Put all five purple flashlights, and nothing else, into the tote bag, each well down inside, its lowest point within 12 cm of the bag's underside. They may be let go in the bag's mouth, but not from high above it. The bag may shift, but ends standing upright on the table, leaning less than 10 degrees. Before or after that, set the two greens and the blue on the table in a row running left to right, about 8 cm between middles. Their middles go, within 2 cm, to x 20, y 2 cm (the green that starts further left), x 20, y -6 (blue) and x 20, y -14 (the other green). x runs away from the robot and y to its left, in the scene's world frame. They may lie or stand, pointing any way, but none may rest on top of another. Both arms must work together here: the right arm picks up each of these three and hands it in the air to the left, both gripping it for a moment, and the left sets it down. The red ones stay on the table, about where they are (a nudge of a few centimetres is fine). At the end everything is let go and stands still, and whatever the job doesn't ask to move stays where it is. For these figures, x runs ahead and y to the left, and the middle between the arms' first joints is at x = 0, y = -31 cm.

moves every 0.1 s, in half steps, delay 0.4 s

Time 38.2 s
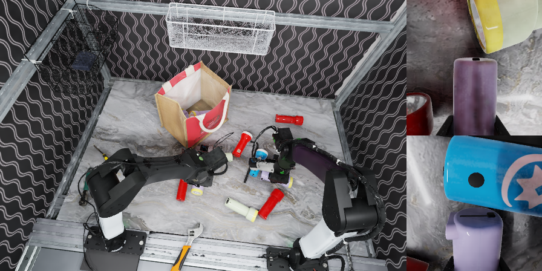C558 R572716336504600502530497595036 L500714334506597525598499481035

R500376500 L498384496
R500392500 L500396498
R499422490 L498420496
R500458480 L491452491
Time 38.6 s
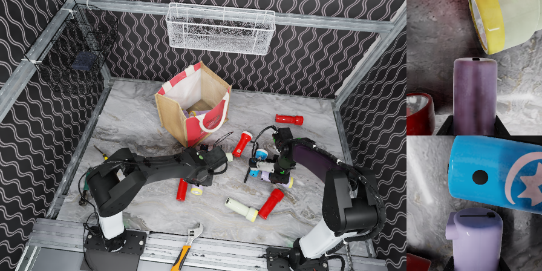C558 R572715335504600500530498595036 L500713334504597524598501481035

R500472482 L491468493
R499472492 L500468496
R500472496 L502466500
R498472500 L506468501503500494490
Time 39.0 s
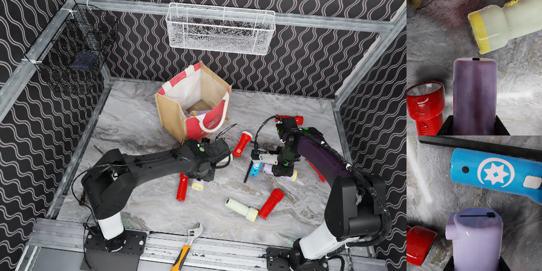C558 R572704338504600503530496595036 L501703335504597524598501480035

R498476504 L506472503503500494490
R498486504 L506484501
R498496502 L502496500
hold
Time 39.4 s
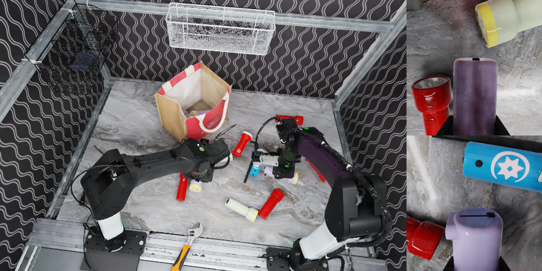C558 R572703335505600499530500595036 L499702334502597522598503480035

hold
hold
hold
hold
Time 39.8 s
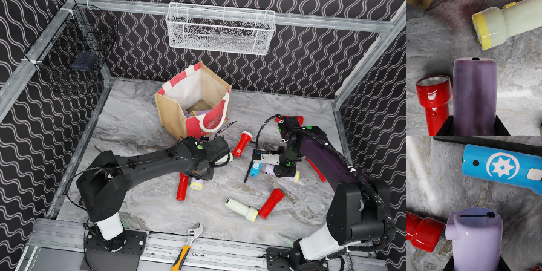C558 R572700335504600501530498595036 L500699334504597524598501480035

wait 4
L507474507500504498490
L516446514502510496490
L523422522503514494490
L512444517504512496490
L504448514502512500490
L500446514500512502490
L509424523502514498490
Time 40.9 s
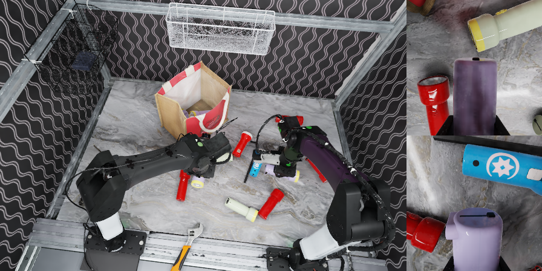C558 R572700335504600501530498595036 L501696335506597524598499479035

L509446521502512498490
L505458522500512502490
L501464522498512504490
L505454528500512502490
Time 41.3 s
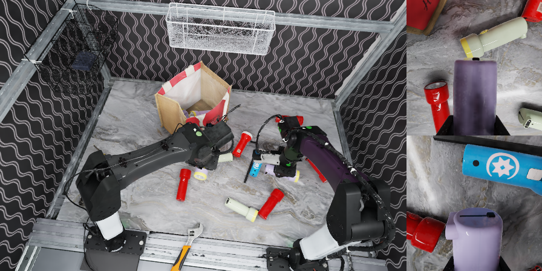C558 R572700335504600501530498595036 L505683339512596527596495473035

L506444538504512500490
L505442544504512500490
L505450546502512502490
L502454550502510502490
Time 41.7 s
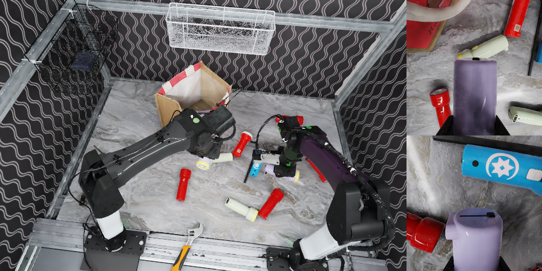C558 R572700335504600501530498595036 L507672344517594529595493469035

L500458552502510504490
L497472541500508504490
L495476547508508499490
L492478551513508494490
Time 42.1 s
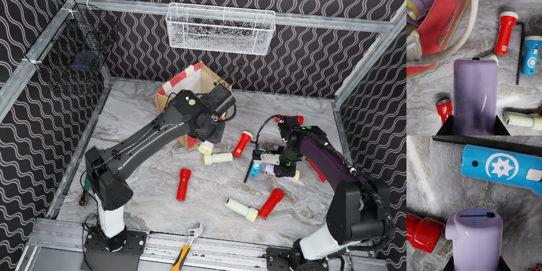C558 R572700336504600501530498595036 L509660352522592532593490465035

L498476555515508490490
L502468572521506488490
L508462586524506485490
L512470589523506487490
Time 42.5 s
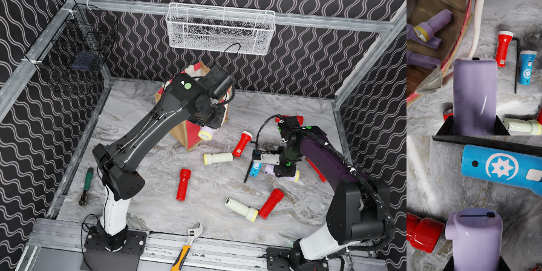C558 R572700336504600501530498595036 L508652360524590535592490463035

L509486596521506491490
L505498598521506493490
L503504594519506494490
L501514597520506496490
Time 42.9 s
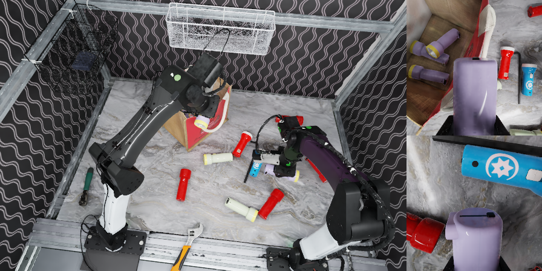C558 R572700336504600501530498595036 L505647369528586542592489461035

L501522598520508498490
L501528595518508498490
L501540591514510500490
L498552587510510503490
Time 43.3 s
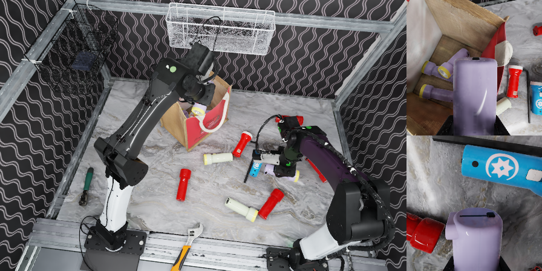C558 R572700336504600501530498595036 L503647382529583548592491461035

L500558583509512505490
R487484514504502500490 L499564577511512505490
R475468527510504499490 L499562575514512502490
R468458534514506498490 L498558569514512502490
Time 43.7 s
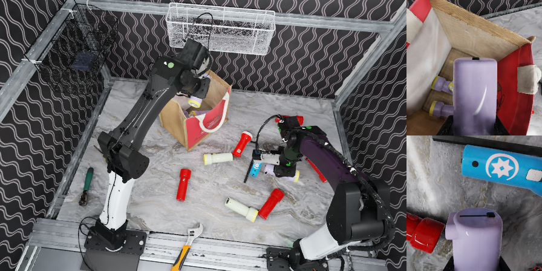C558 R572700336504600501530498595036 L500652393528581552591494459035

R460452533516508498490 L504534554514510498523
R459450531514512498490 L511510541516508496523
R458444535516516500490 L515506528511508495519
R471460528512514499490 L514512516506506497500
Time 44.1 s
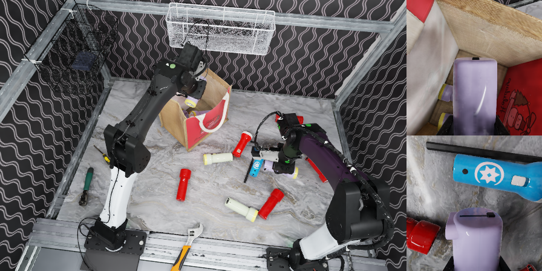C558 R570697339504600506530493595036 L497665402526583550590499456035

R473462527512516499490 L512508513506504497500
R471460530512518501490 L510510513504504498500
R460450541516518502490 L510512513
R469458532514516500490 L509508509
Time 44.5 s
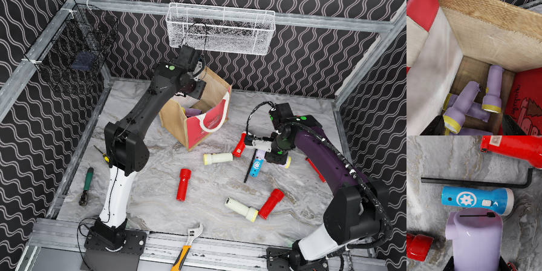C558 R562688346502599516533484593036 L496667407527580553589501454056

R470458534514518502490 L505508507
R468458536513520505490 L502508504
R459450545517520506490 L502506502
R468458536515518504490 L500506502
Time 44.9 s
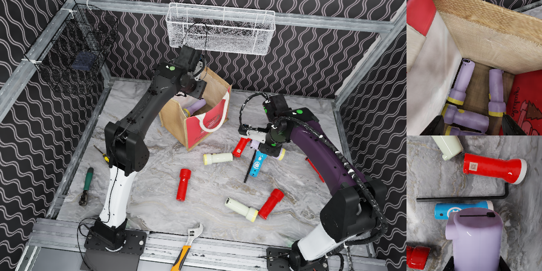C558 R556680352500597524539478589036 L497667408528579554588501453056

R468458534515518506490 L492494487
R466456538515520508490 L485480474496500500500
R457448549519522510490 L477466458494500503500
R464458538517518508490 L477452462
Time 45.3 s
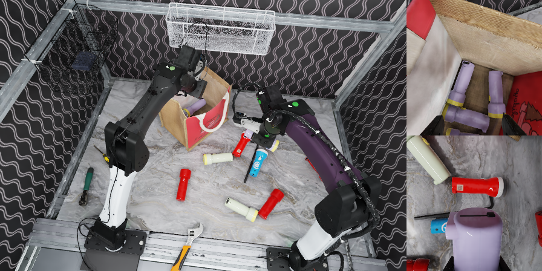C558 R551674357499595530545474585036 L497666408529579554588501452056

R455448548520522512490 L463426438498498500500
R446436559522526518490 L450412413494498503500
R438428570525526521490 L444418404492498503500
R441434563523524522490 L447426410490498503500
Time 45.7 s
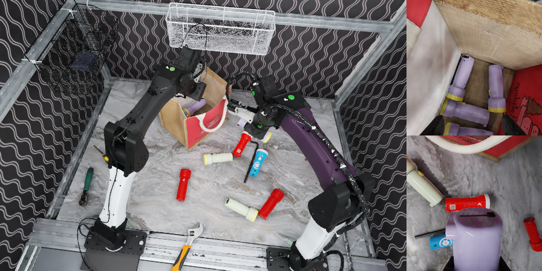C558 R543666364495592538553470579036 L496667405528581552588501452056

R457452545516520516490 L455454427491498505500
R461458543514518516490 L459474428487500506500
R457458545514514518490 L459482424487500506500
R448452552521512524490 L456494415487500506500
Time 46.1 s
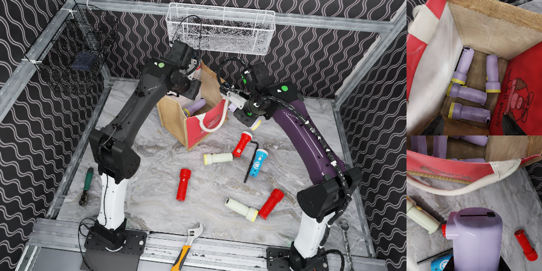C558 R534656373490587548563468571036 L491654395528581552588501452056

R442448553528508529490 L458500412491500505500
R454460540523506524490 L468502433494500503500
R445452549529504527490 L473508441496500502500
R436446558534504530490 L475514441496502502500
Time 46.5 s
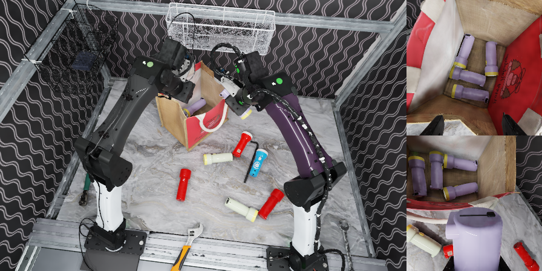C558 R527648381485582556570469564036 L485650386526584548588500453056

R421450568534502536490 L469524427
R410456571535500538490 L467520421498502500500
R407460569535500538490 L471514425500502500500
R409470565530500537490 L474512429500502500500
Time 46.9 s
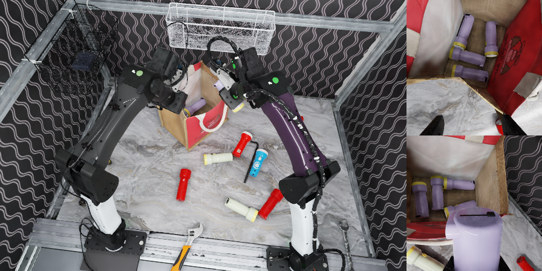C558 R522645384480576561574471561036 L480650376524586545588500453056

R408480561526498535490 L474520431498504500500
R414494558522498534490 L472526431496502502500
R422516553514502531490 L472526431496502502500
R431526546508506531490 L474522433496502502500
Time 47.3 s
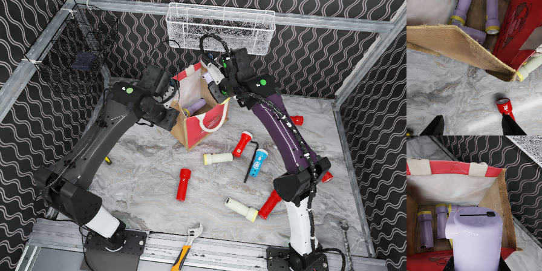C558 R510643393469565569578475558036 L473656362521589540588500452056

R438528539503510530490 L474522435
R446536535501512530490 L477522438496504502500
R451550532500514530490 L477524440
R459542527501512528490 L482520452
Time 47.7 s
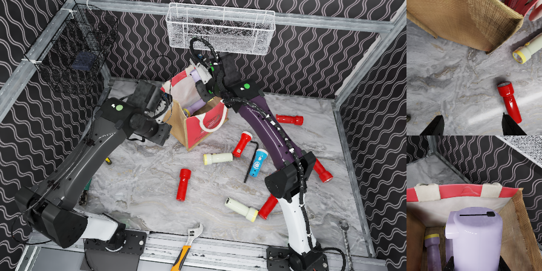C558 R499649399462559571580482558036 L467660351520590538588500452056

R471518524507508521523 L487518459494504503500
R476490523512506519523 L488514465494502503500
R480476520514504514519 L493514473494502503500
R484482514511504511500 L493512475494502503500
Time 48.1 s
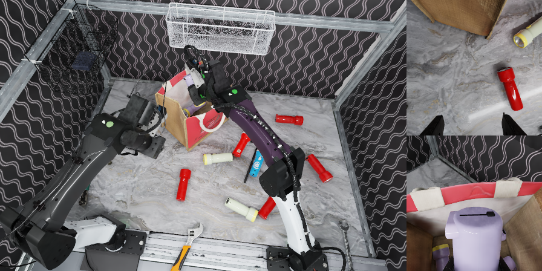C558 R493659402460560570584493555036 L463664342520591537587500452056

R494484499506500503500 L498508482
R500480486506496497500 L498506484
R511472458504488485500 L498508484
R523458435503482477500 L498508484
